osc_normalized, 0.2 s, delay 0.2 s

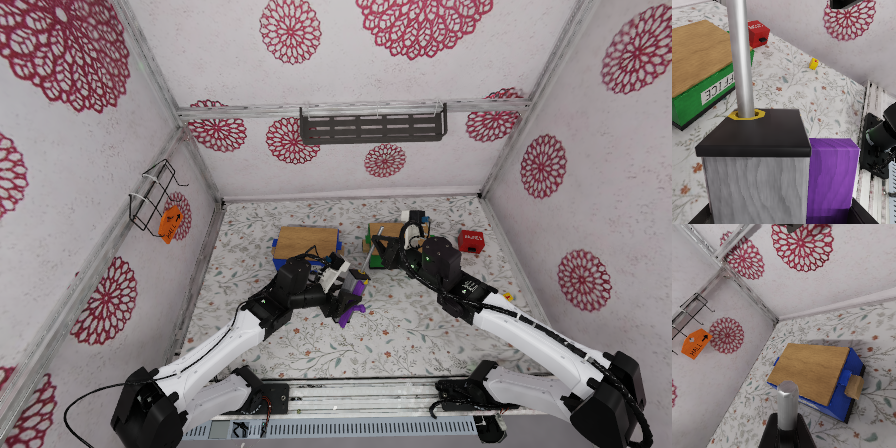R 306 -44 308, 74 64 -19, 42 -67 -61, 9. L 211 26 211, 27 -87 -42, -86 -41 31, 64. Camera -115 52 888, 64 1 -77, -2 -100 -3

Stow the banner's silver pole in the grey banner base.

[-0.047, 0.041, -0.087, 0.000, 0.000, 0.000, 1.00, 0.000, 0.000, 0.000, 0.000, 0.000, 0.000, 0.52]
